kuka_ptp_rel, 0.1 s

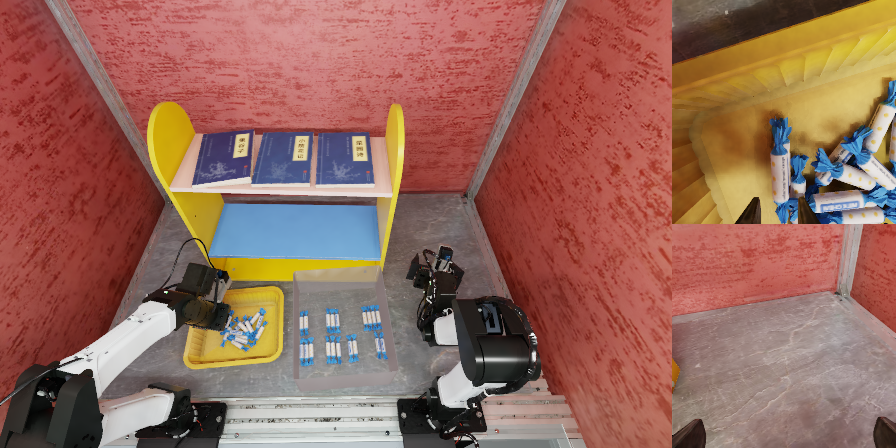R joints -1 91 15 62 11 6, 372 -344 115, 95 -21 -23, -23 -97 -5, 93. L joints -12 69 36 -40 0 -1, 232 253 63, 29 -6 -95, -21 -98 0, 21. Camera -118 -62 887, 63 0 -77, -1 -100 -1

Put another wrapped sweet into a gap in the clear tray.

L: PTP_REL {A1 -0.01, A2 0.43, A3 -0.79, A4 1.32, A5 0.00, A6 -0.01}
